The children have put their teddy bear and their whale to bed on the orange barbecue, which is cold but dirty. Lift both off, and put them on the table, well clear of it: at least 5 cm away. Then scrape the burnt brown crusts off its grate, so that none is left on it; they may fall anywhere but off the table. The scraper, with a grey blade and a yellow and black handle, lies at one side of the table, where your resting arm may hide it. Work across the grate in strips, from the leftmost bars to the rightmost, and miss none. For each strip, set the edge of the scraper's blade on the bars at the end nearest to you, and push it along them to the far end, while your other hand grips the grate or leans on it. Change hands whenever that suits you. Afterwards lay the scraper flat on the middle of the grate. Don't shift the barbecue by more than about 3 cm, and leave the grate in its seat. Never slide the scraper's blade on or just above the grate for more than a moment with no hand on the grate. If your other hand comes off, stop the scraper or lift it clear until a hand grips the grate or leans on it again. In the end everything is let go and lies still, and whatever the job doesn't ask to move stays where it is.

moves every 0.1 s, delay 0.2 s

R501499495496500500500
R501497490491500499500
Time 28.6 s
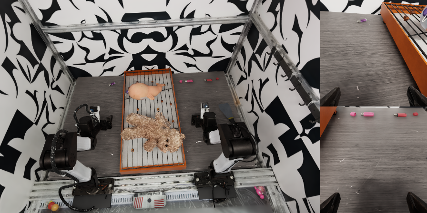C556 R557734395496552585600498506090 L412728389513544589599488492090

R493482496490499499500
R485466506492497500500
R466466521490494500493
R451476526486491500493
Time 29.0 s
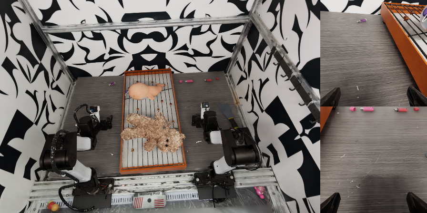C556 R557731394496557582600498507090 L412728389513544589599488492090

R439489524482489499489
R438497519480489497492
R437498511479490495489
R436495506480490494493
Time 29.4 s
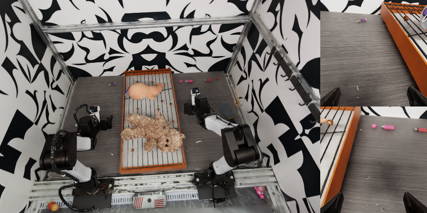C556 R540719405485562577598499520079 L412728389513544589599488492090

R436492499481490494490
R437493492482490493493
R440494486483491492491
R442494482484491491494
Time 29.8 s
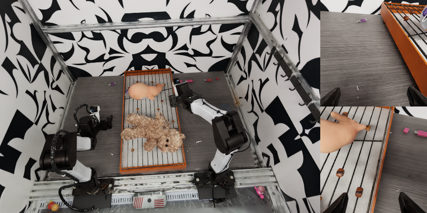C556 R516713411476573564594500534067 L412728389513544589599488492090

R451494481487492492493
R460495482489494493500
R472496488493496495500
R478496495496498497500
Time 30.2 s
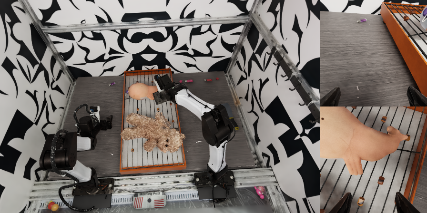C556 R494707408472580553588501547057 L412728389513544589599488492090

R489499498498500498500
R495502499
R499503498
R499502499
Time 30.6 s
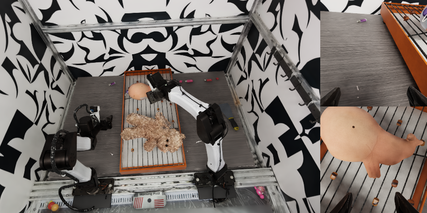C556 R487705407471582549586501550056 L412728389513544589599488492090

R499502500
R498502500
R498501500
hold
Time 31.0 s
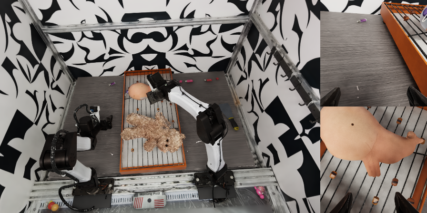C556 R487706407471583548587501550056 L412728389513544589599488492090

hold
hold
hold
hold
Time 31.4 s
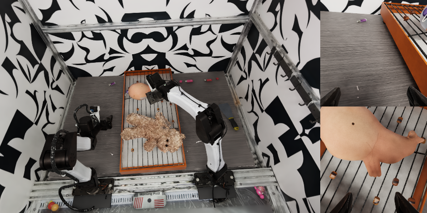C556 R486706406473583549587500549056 L412728389513544589599488492090

hold
R496509505498500500500
R492517510496500500500
R489524515496500500500
R490528516496500500500
R491527515
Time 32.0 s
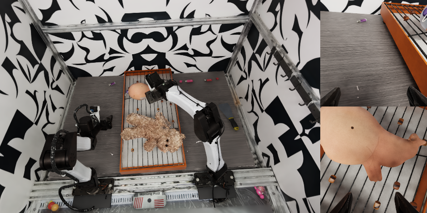C556 R484708409473584548587500549056 L412728389513544589599488492090

R491523515
R492518514
R492514513501499503500
R494506510501499503500
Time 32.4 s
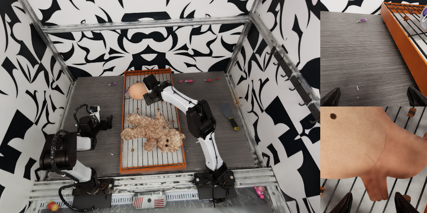C556 R482719412476586544587499549056 L412728389513544589599488492090

R496500508501499503500
R497497506501499503493
R498496505501499503493
R499497505501499503486
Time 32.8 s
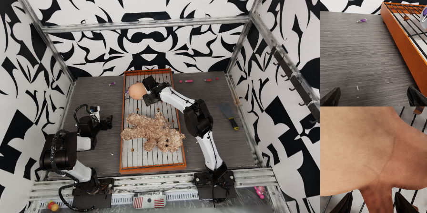C556 R481722414476586544587499549055 L412728389513544589599488492090

R499498504501499503486
R500498504501499502486
R500499502501500501486
R500500500500499501486
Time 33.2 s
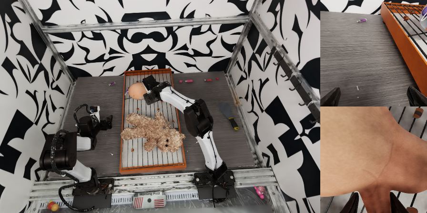C556 R480721415474586545587501549037 L412728389513544589599488492090

R500501499500499500486
R501502499500500500486
R501501499500500499486
R501501499500500499487
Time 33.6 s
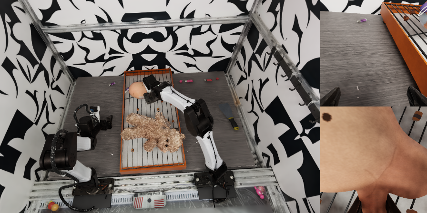C556 R480721415473585545587502549024 L412728389513544589599488492090

R502501499500500499487
R501501498499500499493
R501501498499500499493
R501501498499500500493
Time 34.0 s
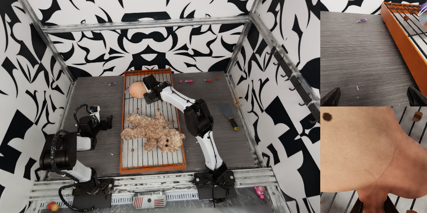C556 R480721415473585545587502549021 L412728389513544589599488492090

R501501498
R501501498
R501501499
R501501499
R502501499
hold
R501501499
R501501499
R501501498
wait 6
R505491496498502498490 L501498495495500499500
R509483493496505497490 L501496490490500499500
R527471494495517498490 L501475490490500499500
R542461498495530499490 L501454494493500499500
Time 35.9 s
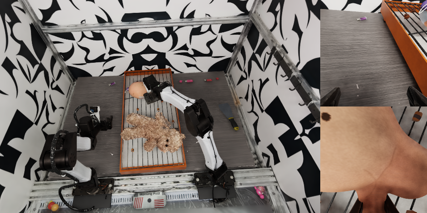C556 R480721415474585545587501549022 L412729387513546588599488492090

R559462503498541500490 L503440494494501499500
R572463509502548500490 L506440490492501499500
R577466510505551499490 L521457472487505499500
R578472507506551498490 L535472457483508499500
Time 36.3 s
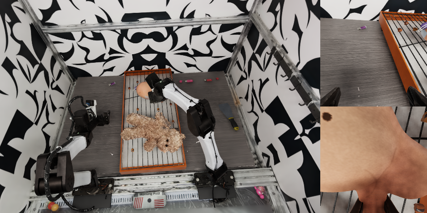C556 R492718412488591540596502526021 L413711388513546588599487492090

R577477505508550497490 L546489442480510500495
R578481503509550496490 L549496437480511502495
R578479503511549495490 L549496438482510504495
R578476506514549494490 L546494440484509506500
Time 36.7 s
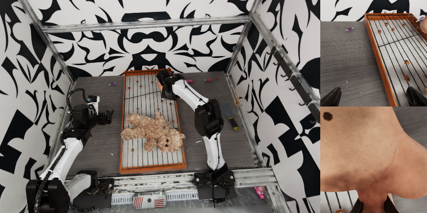C556 R515714412511591539598498479021 L425698377523554581597486482087

R576479509517546494490 L542491446488507508500
R574484511519544493490 L537490450491505509500
R553508512516530494490 L534490455495504509495
R532529514514518496490 L531489459497503509495
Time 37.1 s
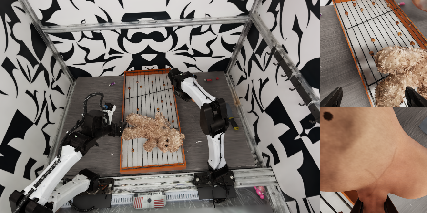C556 R538714412533589533578495437021 L446695358534565568593488465084

R514537513511508497490 L534486462501504508495
R503534515511503498490 L539483464503505507500
R500525519512502498490 L539501468504506505500
R500525518510502497490 L537518474504505503500
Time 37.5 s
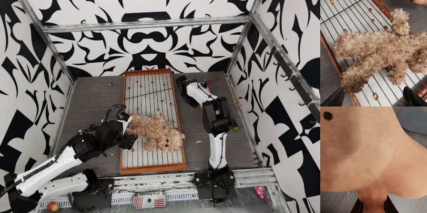C556 R550726409542587527564492424021 L463692342539570559586494450078

R497523518508501499490 L519537487503502502500
R494522518507501501490 L508546497503499501500
R494512517507501501490 L499538502502498500500
R495504515507501501490 L500526502501499498500
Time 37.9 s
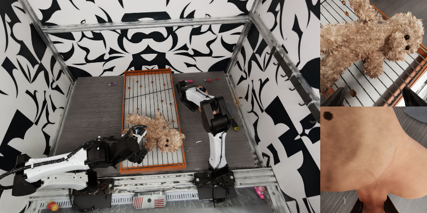C556 R550736410542586529564495423021 L475701331541573555580500440078

R496500513506501500490 L503508503501498497500
R497499511505501500490 L504500503502499497500
R498499510505501499490 L503496502501499497500
R498499510505501499490 L501497503
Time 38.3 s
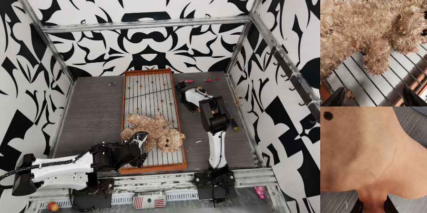C556 R549738411540586531564497423021 L474711331540573555580502440078

R499499509504501499490 L500498502
R500499507503500498490
R500498505
R500497504
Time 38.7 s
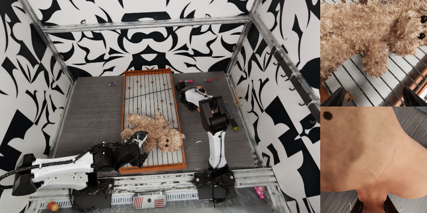C556 R549739412540586532563500423021 L474710331541573555580501440078

R500497503
R500497502
R500497502
R499497501
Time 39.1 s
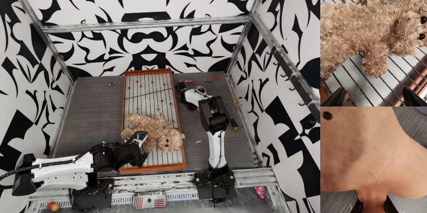C556 R549739413541585533563500423021 L474710331541572555580501440078

R499498501
hold
hold
hold
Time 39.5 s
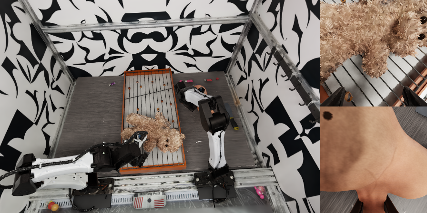C556 R549738414541584534563501423021 L474710331541572556580500440078

R501500499499500500534 L509504506500501498500
R501500499499500500534 L518508512500502496500
R500500499499500500522 L521516516500502497500
R501502498 L522523516499503498500
R498494488497501500500 L520524515499504499500
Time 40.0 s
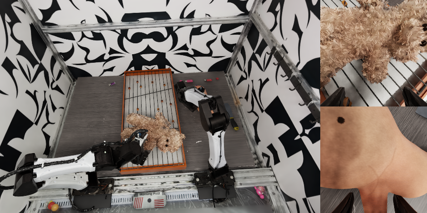C556 R549737414541584535563501423053 L476711334541571557582499442078

R496485479495503499500 L519523515499504498500
R488465470494501498500 L514521511499503500500
R481444467494500498500 L510520508499503501500
R488426474493493499500 L507513503499503501500
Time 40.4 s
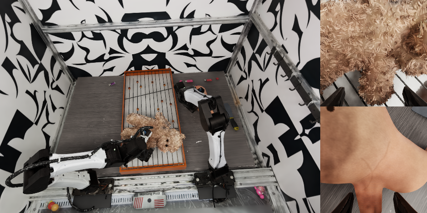C556 R548737411543585531563496423053 L480719340540572556582499443078

R498418481491487500500 L505509501499503501500
R526444483482478501505 L504505498499503500493
R546474480472470501505 L503505498499503501493
R561499475467466502506 L502506497498503501486
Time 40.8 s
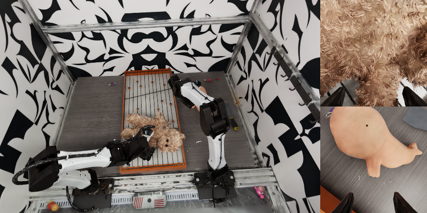C556 R541720408541585532568494427053 L482722342540572557582499443078

R561507475466464504500 L501506497498503501486
R553507474470461509505 L501506497498503501486
R548504476474461513500 L500504498499502501486
R546502477479461516505 L500503499500501501486
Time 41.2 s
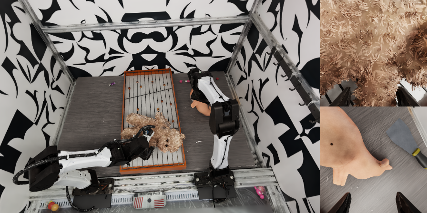C556 R563715404535592515584476452061 L482722341541573555581499442058

R545501478482461517500 L500501500500500500486
R544501480487460519505 L500500500500500500486
R543500483490460520500 L499500500500499501486
R544503489496463520505 L499500500500499500486
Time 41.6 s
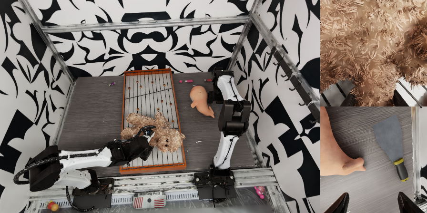C556 R583717399522598502596479485066 L482723341541573554580499441039

R545507494499467520500 L499500500500499501486
R533524496500476517500 L499500500500499501493
R520536499501485513500 L499500500500499501493
R504536498500492509500 L499500500500500501493
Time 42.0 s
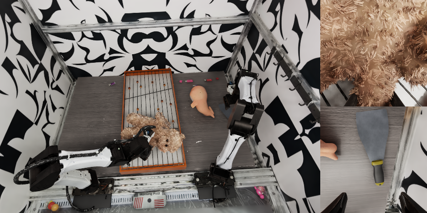C556 R603717394509600500599491512071 L482723341541573554580499441034

R494532498499496506500
R493520500500498505500
R494511501501499505500
R494507501502499505500
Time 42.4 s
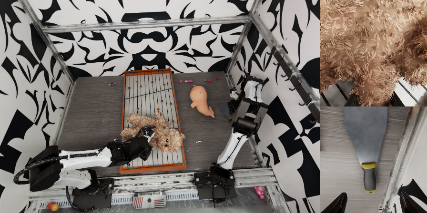C556 R608727392504600497598497519071 L482723341541573554580499441034

R493506500501499505500
R493506499501499505500
R492506498500499505500
R493505498500499505500
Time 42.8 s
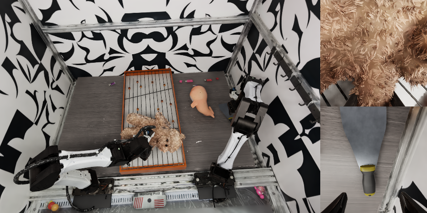C556 R608728393504600498598496519071 L482723341541573554580499441034

R494502500501499504500
R496501500
R497501500
hold
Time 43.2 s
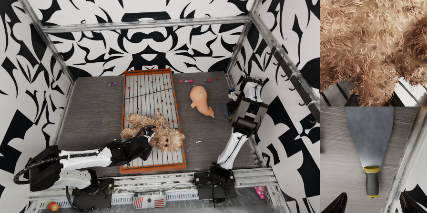C556 R606729393501600499598499521071 L482723341541573554580499441034

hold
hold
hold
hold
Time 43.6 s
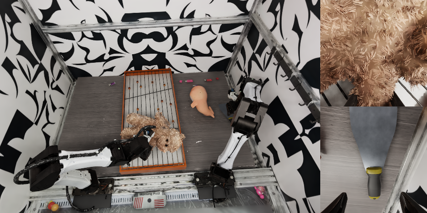C556 R606729393499600499598501521071 L482723341541573554580499441034

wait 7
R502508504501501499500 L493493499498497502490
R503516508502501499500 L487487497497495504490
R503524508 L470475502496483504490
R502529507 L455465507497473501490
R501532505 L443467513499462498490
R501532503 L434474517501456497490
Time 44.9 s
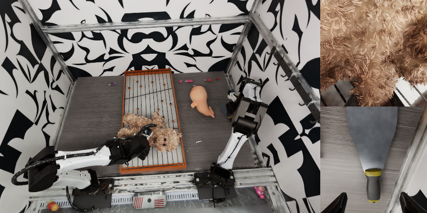C556 R606731394500600501598500521071 L479722341534577553583502444034

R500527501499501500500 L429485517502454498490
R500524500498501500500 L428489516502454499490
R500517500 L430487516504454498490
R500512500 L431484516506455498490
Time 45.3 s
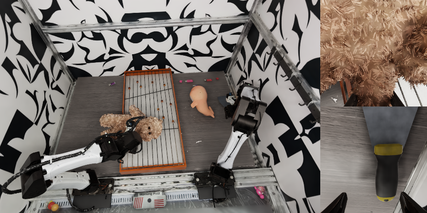C556 R606740393500600500598500521071 L458715345506579560599505484034

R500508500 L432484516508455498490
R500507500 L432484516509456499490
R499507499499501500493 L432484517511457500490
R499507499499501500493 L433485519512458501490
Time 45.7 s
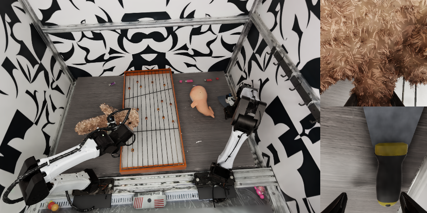C556 R606742394500600500598500521071 L435714349476579557595507529033

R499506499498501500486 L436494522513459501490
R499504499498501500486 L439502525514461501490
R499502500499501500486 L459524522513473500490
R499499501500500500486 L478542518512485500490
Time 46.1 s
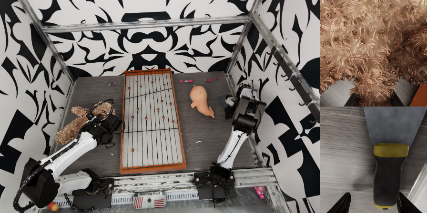C556 R606744393500600499598500520058 L413713354451575545572507569033

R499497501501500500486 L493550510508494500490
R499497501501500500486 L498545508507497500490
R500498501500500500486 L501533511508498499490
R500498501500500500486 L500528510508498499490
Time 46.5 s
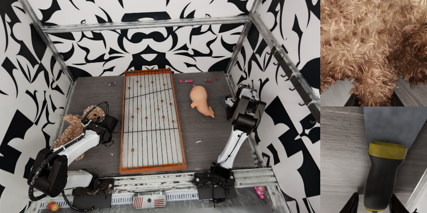C556 R606745393500600498598500520037 L404727355442573536560508580033

R500497501501500500486 L503525509507499497490
R500498501501500500493 L505523509507499495490
R500498501500500500493 L505514509507499495490
R500498501500499500493 L504507508506499495490
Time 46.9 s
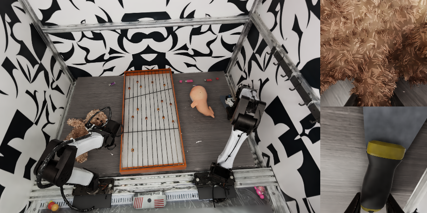C556 R606745393500600498598500520031 L405737356442573537560507580033

R500498501 L503502506505499496490
R500498501 L501502503504499497490
L500502501503499498490
L500502501503499498490
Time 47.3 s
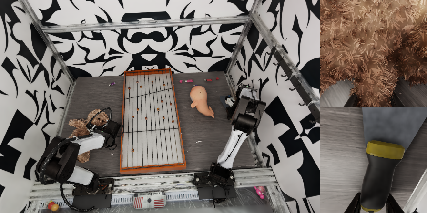C556 R606744393500600498598500520031 L406740357444573539560503580033

hold
hold
hold
hold
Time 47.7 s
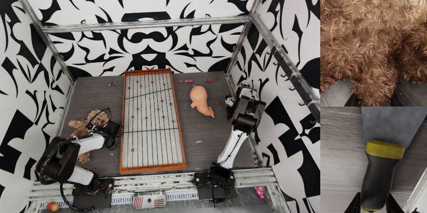C556 R606744393500600498598500520031 L406740357445573540559501580033

hold
hold
R501500501501500500529 L500499500500500500540
R501500501501500500529 L500499500500500500540
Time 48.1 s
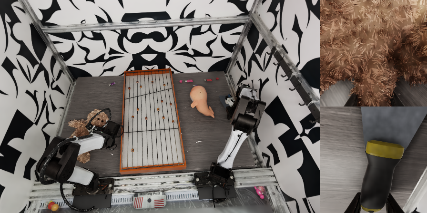C556 R606744393500600498598500520031 L406740358445573541559500581033

R501500501501500500519 L500499500500500500529
L500500499499500501505
hold
hold
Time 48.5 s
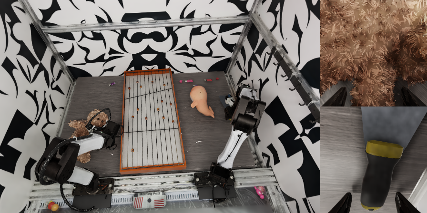C556 R606744393500600498598500520058 L406740358445573541559499581074

hold
hold
hold
hold
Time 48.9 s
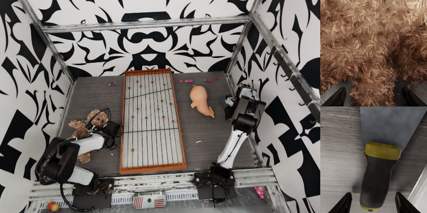C556 R606744394500600499598500520058 L406740358445573541559499581075

R498497504498505501500 L501493488498497501500
R496493510497510502500 L503486476496494502500
R496493521497513501500 L511471469495495503500
R494499526497514502500 L516459467496496504500
R491509524495513502500 L517445474495502506500
R492515521495512502500 L513436480493507508500
